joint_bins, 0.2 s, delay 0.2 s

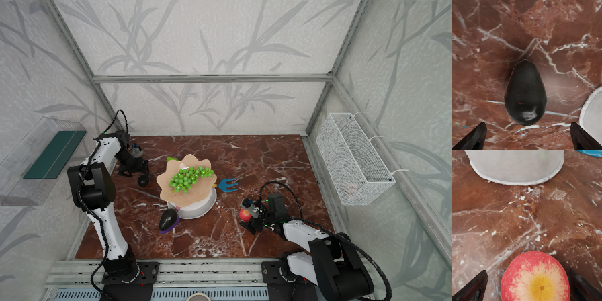R joints 13 69 12 5 -35 -35, 213 -150 30, 36 68 -63, 88 -48 -1, 85. L joints 11 121 103 -73 7 9, 401 358 85, 0 -13 -99, 4 -99 13, 86. Camera -126 -63 886, 64 0 -76, 0 -100 0

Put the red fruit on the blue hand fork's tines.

127 128 127 130 127 129 231 128 128 128 128 128 128 234
